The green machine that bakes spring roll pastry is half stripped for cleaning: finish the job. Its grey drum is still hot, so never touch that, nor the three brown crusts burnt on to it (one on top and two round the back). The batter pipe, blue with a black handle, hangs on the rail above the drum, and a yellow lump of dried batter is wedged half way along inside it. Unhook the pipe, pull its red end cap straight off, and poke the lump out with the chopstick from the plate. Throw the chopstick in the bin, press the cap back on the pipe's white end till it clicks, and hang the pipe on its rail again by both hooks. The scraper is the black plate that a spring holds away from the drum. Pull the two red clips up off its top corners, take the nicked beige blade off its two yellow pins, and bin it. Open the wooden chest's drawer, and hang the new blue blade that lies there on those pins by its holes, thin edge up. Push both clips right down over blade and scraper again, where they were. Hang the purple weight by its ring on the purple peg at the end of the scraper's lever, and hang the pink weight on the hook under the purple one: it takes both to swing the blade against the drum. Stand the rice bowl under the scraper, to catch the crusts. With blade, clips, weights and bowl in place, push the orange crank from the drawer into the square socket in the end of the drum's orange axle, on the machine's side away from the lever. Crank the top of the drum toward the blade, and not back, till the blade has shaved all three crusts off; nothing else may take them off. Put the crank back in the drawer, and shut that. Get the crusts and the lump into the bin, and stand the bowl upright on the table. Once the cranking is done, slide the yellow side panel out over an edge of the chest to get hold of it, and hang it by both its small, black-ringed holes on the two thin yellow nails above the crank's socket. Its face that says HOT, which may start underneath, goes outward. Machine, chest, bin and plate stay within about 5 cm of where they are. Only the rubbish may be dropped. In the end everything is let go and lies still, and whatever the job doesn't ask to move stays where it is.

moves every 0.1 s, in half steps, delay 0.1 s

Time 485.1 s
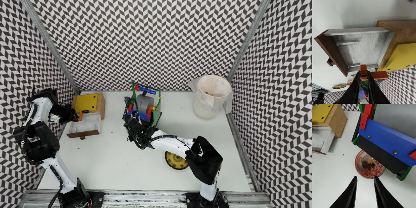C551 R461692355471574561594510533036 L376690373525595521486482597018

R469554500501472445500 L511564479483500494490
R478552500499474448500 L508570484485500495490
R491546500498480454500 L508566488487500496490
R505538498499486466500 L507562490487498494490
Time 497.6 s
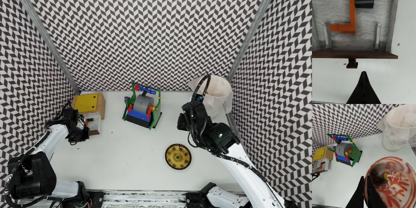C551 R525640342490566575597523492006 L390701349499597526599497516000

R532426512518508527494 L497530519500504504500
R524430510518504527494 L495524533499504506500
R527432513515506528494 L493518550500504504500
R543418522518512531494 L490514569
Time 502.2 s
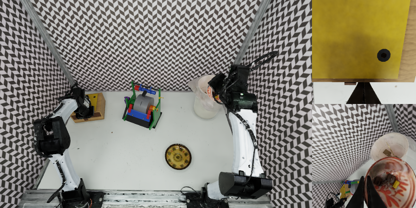C551 R560621380497548588567566467006 L385705390497596528599499514000

R508546573504502506494 L498502508
R514540579511502510494 L498502508
R517534578513502513494 L498502508
R527526585521504521494 L498502508
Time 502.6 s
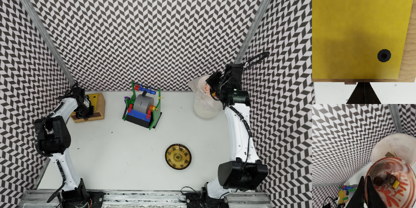C551 R561627390496545589567567469006 L385705389497597526599499514000

R539514587529504532494 L498502508
R546498583537506538494 L498502508
R545490581542504541494 L498502508
R537486564543504539494 L498502508
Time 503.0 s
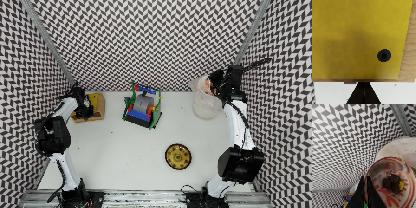C551 R568629402495533594557578475006 L385705389497597526599499514000

R531484549546506539494 L498502508
R529484532545508536494 L498502508
R528482521546512534494 L498502508
R529482510544514533494 L498502508
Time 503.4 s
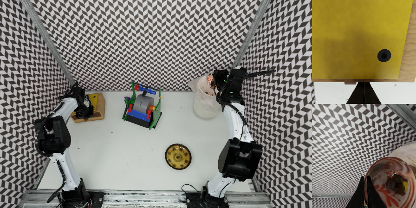C551 R573629408495511599541591491006 L385705389497597525599499514000

R530484502544516533494 L498502508
R534482495543520530494 L498502508
R537480489545522531494 L498502508
R536476487546522530494 L498502508
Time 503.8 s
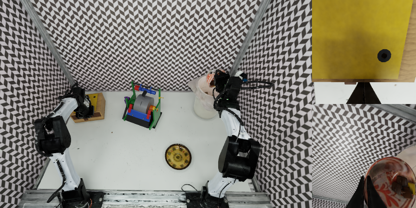C551 R576629408501496600530595504006 L385705389497597525599499514000

R532478485546520530494 L498502508
R532482485546518530494 L498502508
R532490485545518531494 L498502508
R528498485543516530494 L498502508
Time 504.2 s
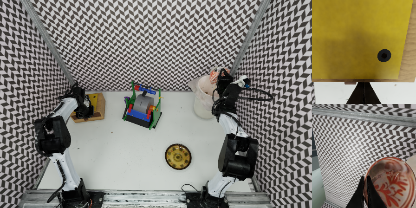C551 R581624406512476596521595521006 L385705389497597525599499514000

R523500485543514530494 L498502508
R513500488531508522494 L498502508
R511500487532506521494 L498502508
R512502486532506521494 L498502508
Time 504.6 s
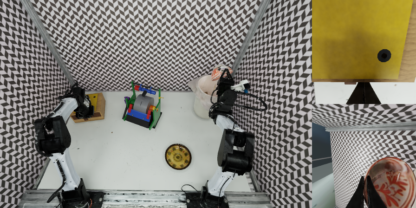C551 R584623404522460589513592538006 L385705389497597525599499514000

R510510489528506521494 L498502508
R511518492525506521494 L498502508
R511518492527504522494 L498502508
R510518494523504521494 L498502508
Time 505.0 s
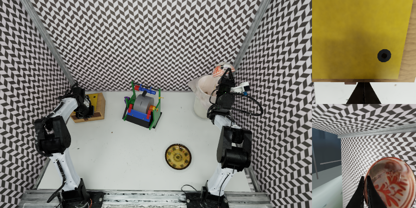C551 R586620401528448581510585551006 L385705389497597525599499514000

R507522499514502516494 L498502508
R504520502507500513494 L498502508
R500518504503498508494 L498502508
R497522510499496506494 L498502508
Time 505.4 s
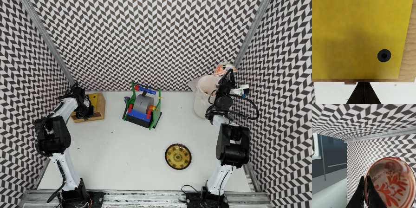C551 R587619399533442574508580559006 L385705389497597525599499514000

R497526514496496507494 L498502508
R497528514495496506494 L498502508
R497528514495496506494 L498502508
R498522513496498504494 L498502508
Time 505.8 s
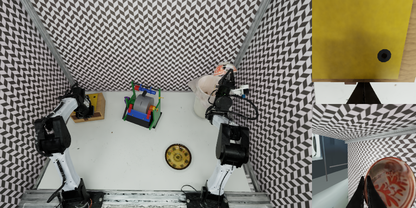C551 R587620399533442574506580560006 L385705389497597525599499514000

R501516507 L498502508
R500510504 L498502508
R500504500 L498502508
R500504500 L498502508
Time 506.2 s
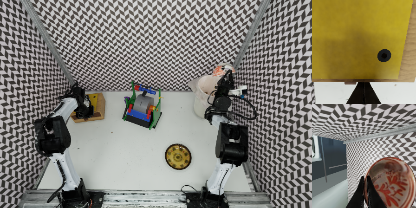C551 R587622401534443575504581559006 L385705389497597525599499514000

L498502508
L498502508
L498502508
L500502509
L498502513
L497502514
